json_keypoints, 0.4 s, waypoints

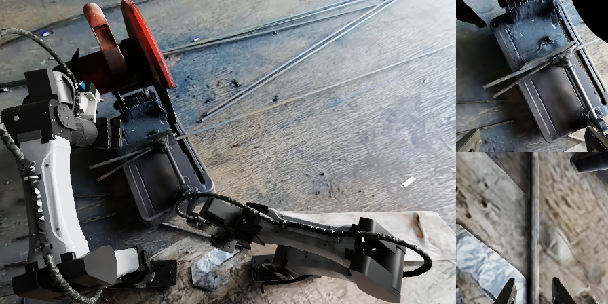R 90 -11 44, 10 35 -93, 95 -31 -1, 34. L 280 258 306, 49 0 -87, 0 -100 0, 93. Camera -101 -32 842, 52 -3 -86, -5 -100 0
{"right": {"points": [78.3, -52.8, 156.0, 64.6, -2.3, 44.7, 115.9, -18.8, 44.0]}, "left": {"points": [220.7, 258.6, 410.7, 279.7, 201.9, 306.3, 279.5, 315.1, 306.0]}}

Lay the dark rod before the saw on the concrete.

{"right": {"points": [80.8, -49.0, 106.5, 69.6, 6.0, -2.9, 120.1, -10.2, -3.3]}}
